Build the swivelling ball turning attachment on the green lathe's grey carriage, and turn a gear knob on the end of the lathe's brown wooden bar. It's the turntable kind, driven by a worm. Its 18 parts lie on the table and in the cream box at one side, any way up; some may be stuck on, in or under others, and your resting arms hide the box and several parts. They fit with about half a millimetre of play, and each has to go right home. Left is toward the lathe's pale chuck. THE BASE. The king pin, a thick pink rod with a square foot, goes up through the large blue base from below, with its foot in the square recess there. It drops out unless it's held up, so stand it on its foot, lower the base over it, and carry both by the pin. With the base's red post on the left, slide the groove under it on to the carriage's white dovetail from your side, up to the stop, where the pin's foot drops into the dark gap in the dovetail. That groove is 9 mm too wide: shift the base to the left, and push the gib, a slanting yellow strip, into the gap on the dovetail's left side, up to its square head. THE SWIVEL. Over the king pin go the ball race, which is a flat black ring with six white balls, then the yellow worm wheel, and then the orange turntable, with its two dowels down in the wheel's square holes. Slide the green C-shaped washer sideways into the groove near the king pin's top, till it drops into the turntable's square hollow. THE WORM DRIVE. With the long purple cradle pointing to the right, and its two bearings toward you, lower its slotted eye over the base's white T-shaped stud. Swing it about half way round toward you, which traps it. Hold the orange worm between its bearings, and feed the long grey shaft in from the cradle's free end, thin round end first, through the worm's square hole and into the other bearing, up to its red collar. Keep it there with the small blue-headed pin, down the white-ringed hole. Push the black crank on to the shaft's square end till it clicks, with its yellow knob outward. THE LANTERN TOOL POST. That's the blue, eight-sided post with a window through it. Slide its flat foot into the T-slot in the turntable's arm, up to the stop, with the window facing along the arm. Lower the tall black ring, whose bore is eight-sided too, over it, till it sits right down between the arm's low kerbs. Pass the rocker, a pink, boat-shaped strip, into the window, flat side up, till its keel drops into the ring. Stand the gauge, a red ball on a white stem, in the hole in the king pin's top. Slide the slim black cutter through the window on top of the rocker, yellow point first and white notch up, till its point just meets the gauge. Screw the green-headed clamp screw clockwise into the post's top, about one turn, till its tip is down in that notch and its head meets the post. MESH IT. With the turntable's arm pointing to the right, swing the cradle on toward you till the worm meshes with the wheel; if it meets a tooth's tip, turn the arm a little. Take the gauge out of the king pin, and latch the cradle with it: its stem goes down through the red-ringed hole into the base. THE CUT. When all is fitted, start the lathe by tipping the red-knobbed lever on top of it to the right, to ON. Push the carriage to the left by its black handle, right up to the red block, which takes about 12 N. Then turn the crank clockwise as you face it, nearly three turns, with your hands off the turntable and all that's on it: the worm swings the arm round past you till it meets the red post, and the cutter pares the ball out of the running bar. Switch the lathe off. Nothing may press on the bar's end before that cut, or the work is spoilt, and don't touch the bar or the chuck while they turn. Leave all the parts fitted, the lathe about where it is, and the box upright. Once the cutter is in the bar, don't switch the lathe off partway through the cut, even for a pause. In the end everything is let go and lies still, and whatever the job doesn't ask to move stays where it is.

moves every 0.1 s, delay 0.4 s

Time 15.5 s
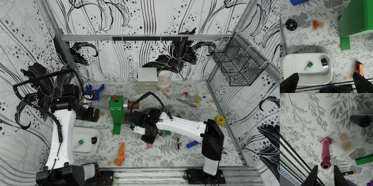C550 R514694324503600500540499591031 L431661343505594535599500485095

R499497500
hold
hold
hold
R510488497503501506500 L495507514503499501500
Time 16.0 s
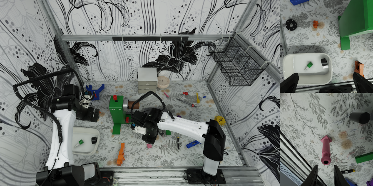C550 R515692324503600500540499591031 L431661343505594535599500485095

R522476492506501512500 L491515529506497501500
R540464484511502521500 L484528548510495502500
R549456481514502528500 L478537561514493503500
R550460480515502531500 L474540571519492504500
R545465480515501531500 L471537577523492504500
R534477483512499526500 L470534582527491504500
